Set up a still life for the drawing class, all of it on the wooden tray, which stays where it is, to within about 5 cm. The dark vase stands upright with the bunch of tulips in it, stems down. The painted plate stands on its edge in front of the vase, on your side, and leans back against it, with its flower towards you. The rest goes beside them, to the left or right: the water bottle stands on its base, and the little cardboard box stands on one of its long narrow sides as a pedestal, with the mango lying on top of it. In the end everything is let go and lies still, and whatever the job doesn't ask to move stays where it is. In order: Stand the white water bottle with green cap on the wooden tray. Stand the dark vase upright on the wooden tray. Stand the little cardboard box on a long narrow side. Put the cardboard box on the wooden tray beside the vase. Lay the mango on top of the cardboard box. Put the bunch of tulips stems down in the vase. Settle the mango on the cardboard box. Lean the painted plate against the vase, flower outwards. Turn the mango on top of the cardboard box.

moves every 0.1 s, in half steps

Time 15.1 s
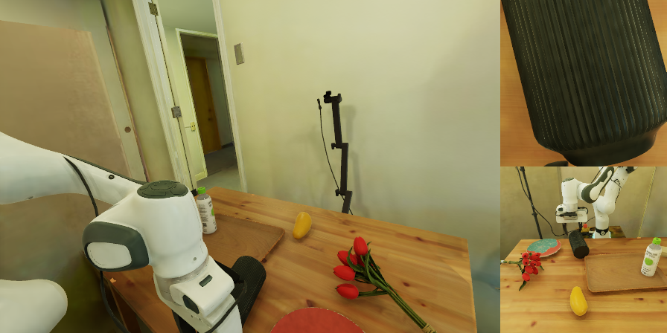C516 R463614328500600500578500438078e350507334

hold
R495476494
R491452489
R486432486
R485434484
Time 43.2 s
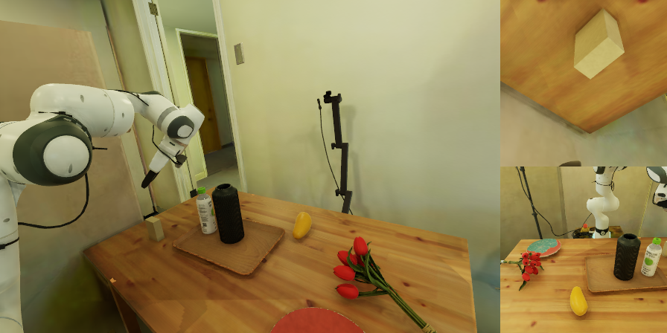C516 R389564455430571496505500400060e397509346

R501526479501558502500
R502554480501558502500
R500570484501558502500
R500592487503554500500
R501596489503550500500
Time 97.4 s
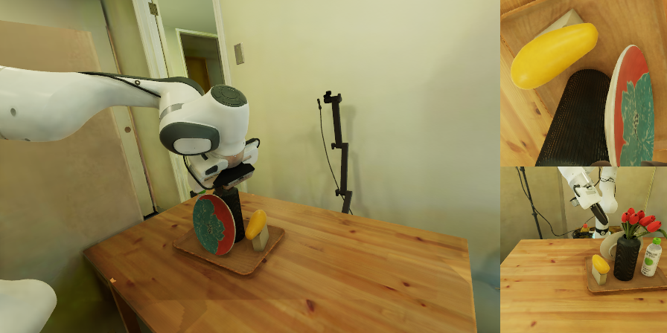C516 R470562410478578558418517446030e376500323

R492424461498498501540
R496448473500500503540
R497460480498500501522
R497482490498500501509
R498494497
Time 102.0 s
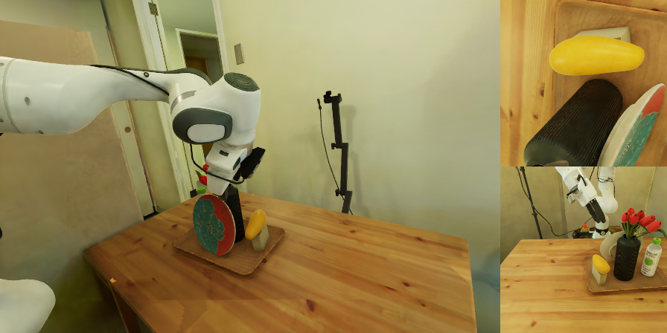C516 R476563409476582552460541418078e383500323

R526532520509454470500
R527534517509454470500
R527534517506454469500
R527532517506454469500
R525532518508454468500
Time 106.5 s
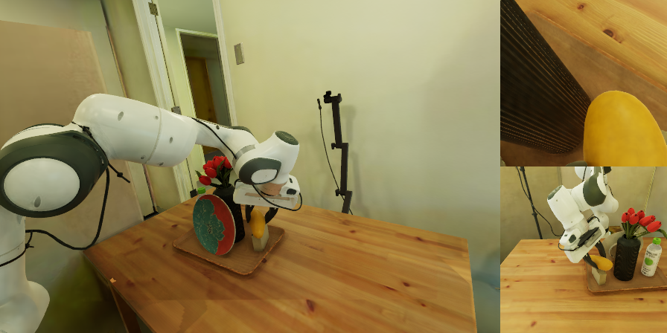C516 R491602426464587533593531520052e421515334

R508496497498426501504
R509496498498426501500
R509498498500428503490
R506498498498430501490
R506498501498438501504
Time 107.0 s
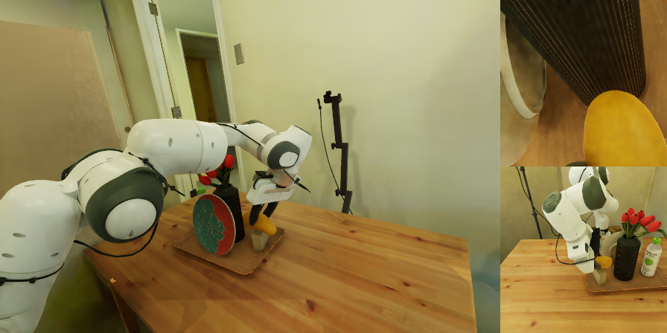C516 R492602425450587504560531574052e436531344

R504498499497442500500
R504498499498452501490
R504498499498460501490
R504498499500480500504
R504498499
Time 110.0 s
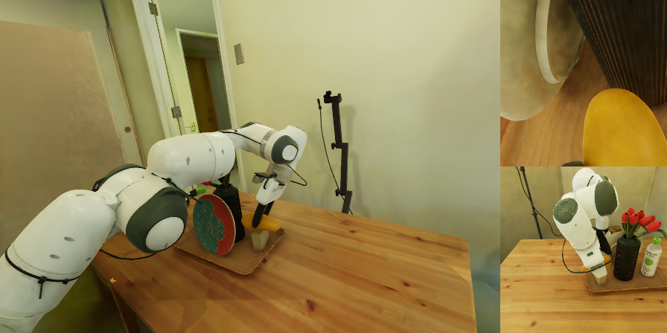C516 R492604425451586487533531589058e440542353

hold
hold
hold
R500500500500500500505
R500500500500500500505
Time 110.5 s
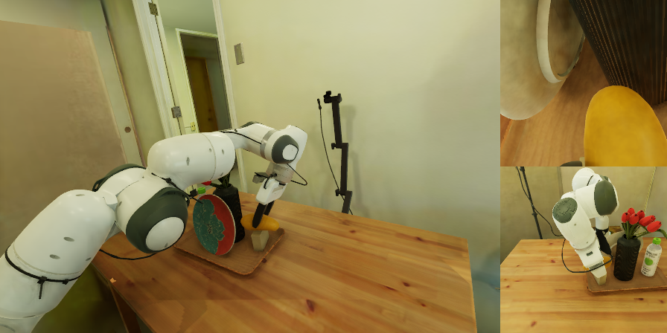C516 R493604425451586488533531589060e440542353

hold
hold
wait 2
R500500500500500500508
R500498500500500500508
R500496500500500500514
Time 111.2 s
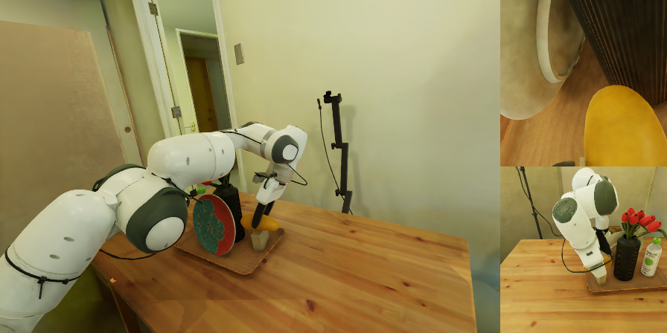C516 R493604424451586487533531589071e440542353

R500494500500500500511
R500496500500500500505
hold
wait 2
R501490502510500497500
R503480500522500493500
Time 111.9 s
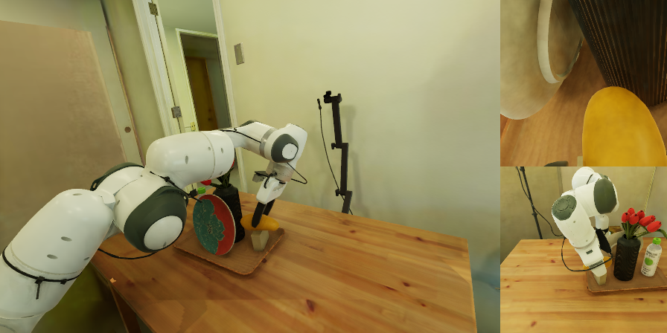C516 R493602425453588492533526591078e439540350

R506464495533500489500
R507460492535500490500
R513454497534500491500
R519448495533500489500
R527438489527500492500
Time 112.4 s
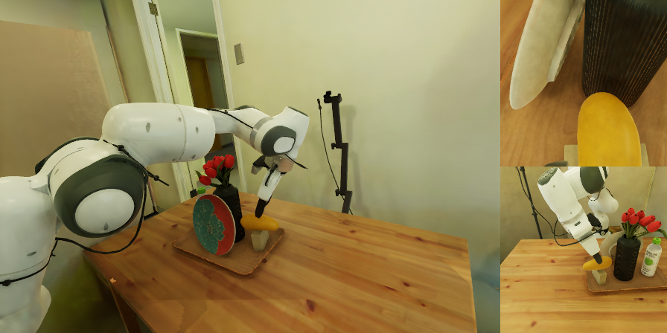C516 R498589424462591518534495594078e431523337

R530436486522502493500
R531448491516500495500
R531456491513500497500
R521472494507500499500
R516482495
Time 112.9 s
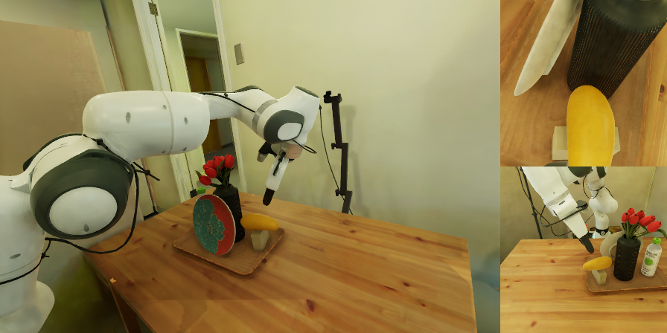C516 R505577421466589529534483593078e430521333

R507494499
hold
hold
hold
hold
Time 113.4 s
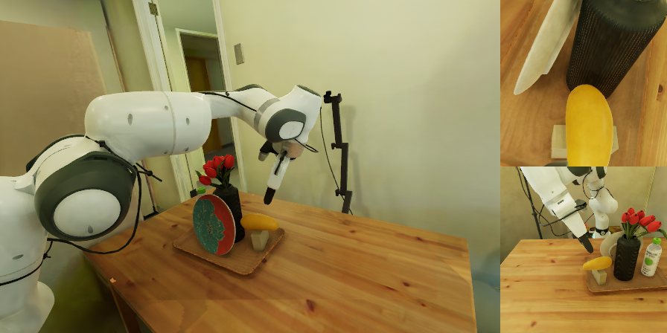C516 R506577421465589529534483593078e431521333

hold
hold
hold
hold
hold
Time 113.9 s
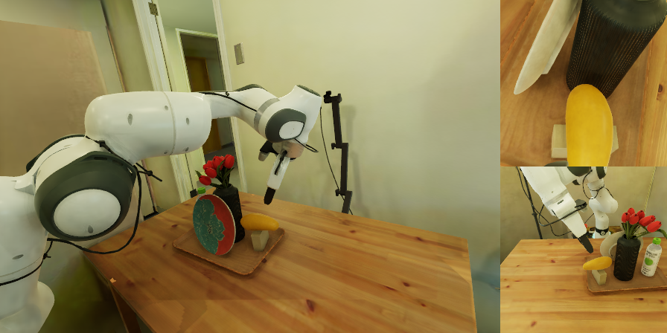C516 R506577421465589529534483593078e431521333

hold
hold
hold
hold
hold
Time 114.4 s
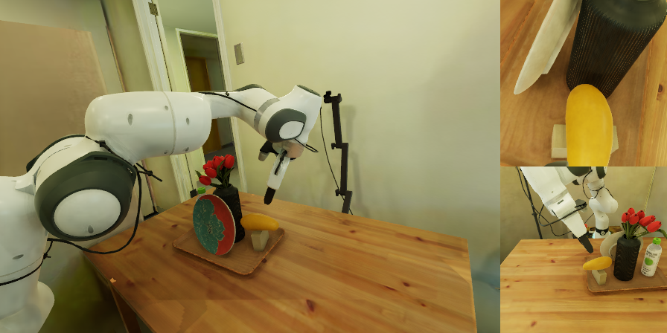C516 R506577421465589529534483593078e431521333

hold
hold
hold
hold
hold
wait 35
done
